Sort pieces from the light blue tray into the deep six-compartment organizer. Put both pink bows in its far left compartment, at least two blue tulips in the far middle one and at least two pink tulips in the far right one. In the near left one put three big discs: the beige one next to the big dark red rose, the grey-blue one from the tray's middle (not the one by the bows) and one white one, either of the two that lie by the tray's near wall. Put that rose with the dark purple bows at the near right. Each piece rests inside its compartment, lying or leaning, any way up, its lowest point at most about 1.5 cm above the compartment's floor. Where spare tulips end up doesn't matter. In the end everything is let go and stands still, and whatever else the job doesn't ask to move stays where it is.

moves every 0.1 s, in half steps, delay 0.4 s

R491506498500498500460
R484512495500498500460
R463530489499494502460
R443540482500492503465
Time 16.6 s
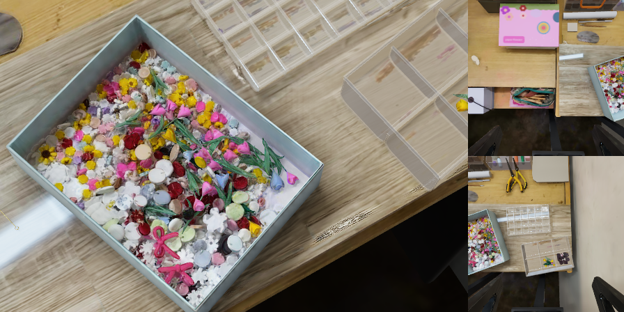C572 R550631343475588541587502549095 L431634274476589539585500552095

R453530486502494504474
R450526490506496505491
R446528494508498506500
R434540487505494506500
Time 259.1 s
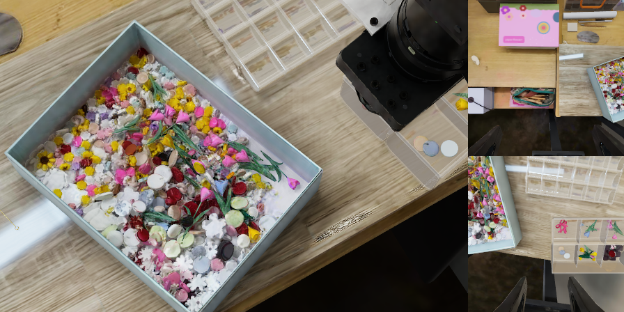C572 R531672324490599511575501566045 L431634274476589539586500552095

R490486503507502508500
R492488504505502506500
R493494502
R496498502
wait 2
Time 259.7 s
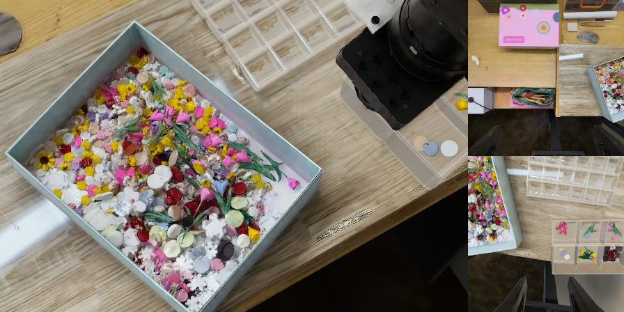C572 R531671324488598513576501565045 L431634274476589539586500552095

hold
hold
hold
hold
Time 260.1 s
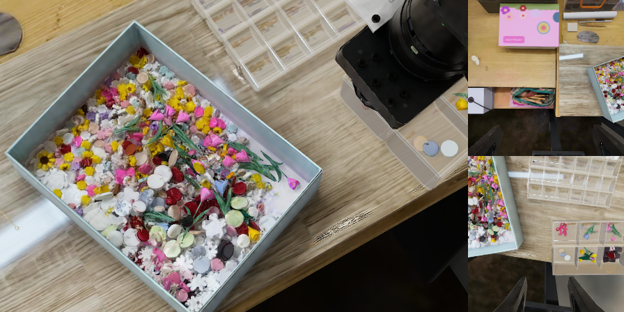C572 R530671325487598514576501565045 L431634274476589539586500552095

hold
hold
hold
hold
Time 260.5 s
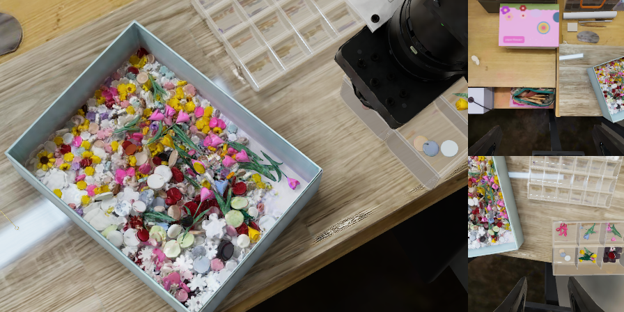C572 R530671325487598514576501565045 L431634274476589539586500552095

hold
hold
hold
hold
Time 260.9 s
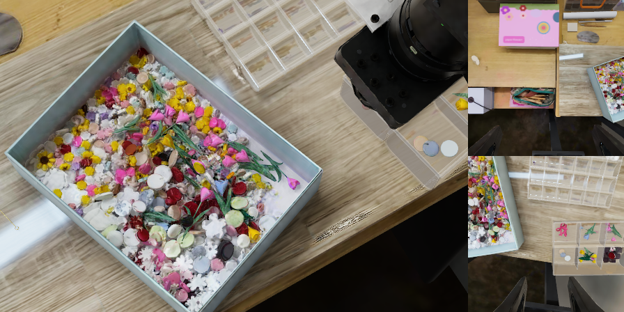C572 R530671325487598514576501565045 L431634274476589539586500552095

done
